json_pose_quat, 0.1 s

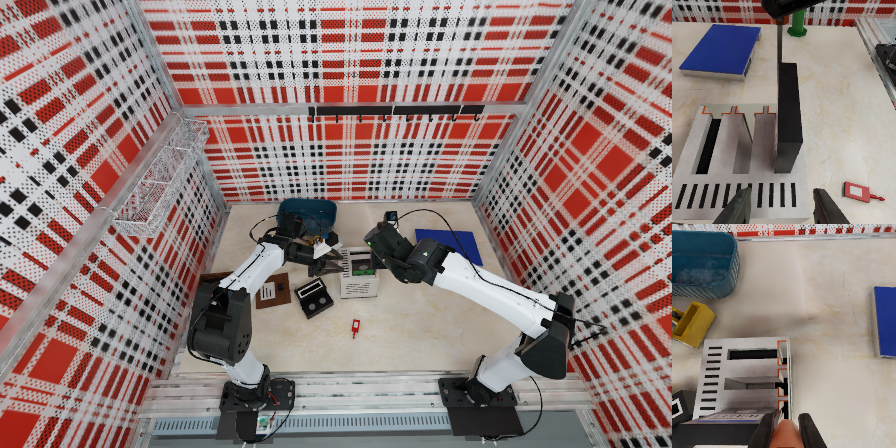R 315 -54 251, 73 7 -68, 5 -100 -4, 14. L 310 72 192, 4 -89 -45, -100 -5 1, 36. Camera -138 87 896, 65 -1 -76, -1 -100 0
{"right": {"position": [0.315, -0.054, 0.251], "rotation": [0.030, -0.918, -0.015, -0.396], "gripper": 0.014}, "left": {"position": [0.310, 0.072, 0.192], "rotation": [0.365, 0.617, -0.585, 0.378], "gripper": 0.036}}

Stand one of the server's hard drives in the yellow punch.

{"right": {"position": [0.314, -0.054, 0.249], "rotation": [0.030, -0.920, -0.018, -0.391], "gripper": 0.000}, "left": {"position": [0.315, 0.047, 0.181], "rotation": [0.361, 0.616, -0.584, 0.387]}}
